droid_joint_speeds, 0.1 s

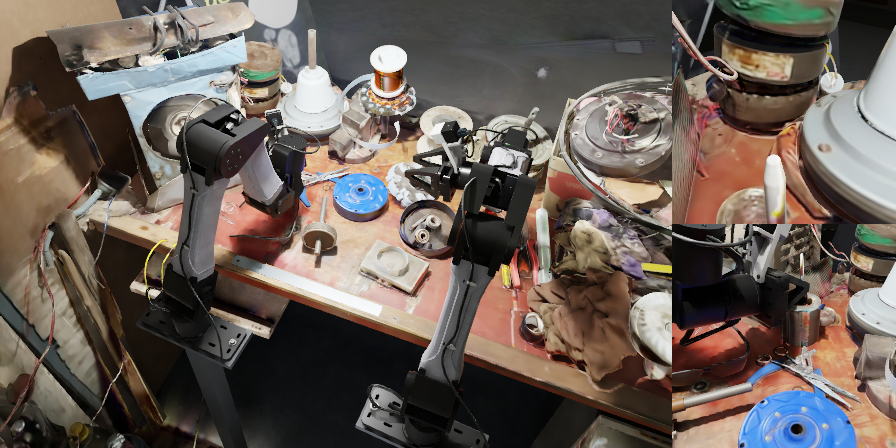R joints 3 123 94 -45 -79 -74, 428 -40 177, 1 98 -17, 100 -1 -2, 44. L joints -7 116 40 63 -45 -14, 455 296 100, 78 61 -15, 62 -78 7, 6. Camera -400 -253 999, 58 27 -77, 43 -90 0

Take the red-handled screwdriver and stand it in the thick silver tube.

[0.00, 0.00, 0.00, 0.00, 0.00, 0.00, 0.52, 0.00, 0.08, -0.01, 0.09, 0.00, 0.00, 1.00]
